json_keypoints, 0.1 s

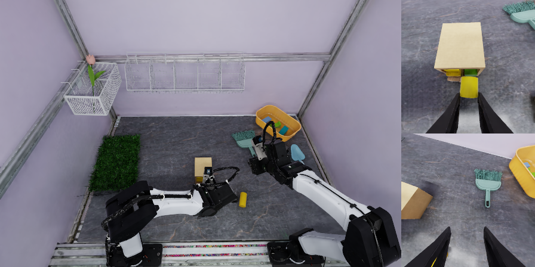R 335 -182 139, 65 23 -72, 34 -94 0, 54. L 242 27 65, 70 1 -71, -1 -100 -2, 29. Camera -126 59 878, 64 -1 -77, -1 -100 0
{"right": {"points": [257.0, -210.3, 225.3, 322.5, -147.4, 138.5, 347.7, -217.5, 138.6]}, "left": {"points": [157.3, 25.7, 150.4, 241.5, 2.4, 64.6, 242.1, 51.0, 65.8]}}

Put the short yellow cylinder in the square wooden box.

{"right": {"points": [257.0, -210.3, 225.4, 322.6, -147.3, 138.7, 347.8, -217.6, 138.8]}, "left": {"points": [162.5, 19.6, 148.1, 247.5, 6.2, 62.3, 245.8, 44.5, 63.3]}}
